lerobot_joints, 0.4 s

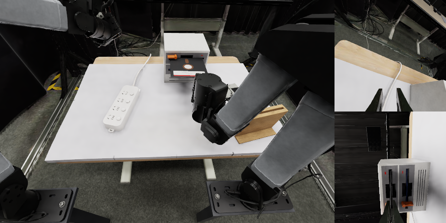R joints 31 97 15 75 44 95, 351 -206 133, 97 -23 -8, -8 2 -100, 3. L joints -20 109 82 -4 -12 -40, 532 121 195, 86 -9 -51, 18 -87 46, 21. Camera -70 -50 465, 63 -5 -78, -5 -100 2
{"right_j1.pos": 31.1, "right_j2.pos": 97.1, "right_j3.pos": 15.0, "right_j4.pos": 75.4, "right_j5.pos": 44.0, "right_j6.pos": 94.7, "right_grip.pos": 3, "left_j1.pos": -20.3, "left_j2.pos": 108.9, "left_j3.pos": 81.7, "left_j4.pos": -4.0, "left_j5.pos": -12.0, "left_j6.pos": -39.7, "left_grip.pos": 23}

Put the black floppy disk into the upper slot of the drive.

{"right_j1.pos": 28.7, "right_j2.pos": 101.8, "right_j3.pos": 17.1, "right_j4.pos": 79.9, "right_j5.pos": 41.2, "right_j6.pos": 93.1, "right_grip.pos": 0, "left_j1.pos": -20.3, "left_j2.pos": 108.9, "left_j3.pos": 81.7, "left_j4.pos": -4.0, "left_j5.pos": -12.0, "left_j6.pos": -39.7, "left_grip.pos": 24}
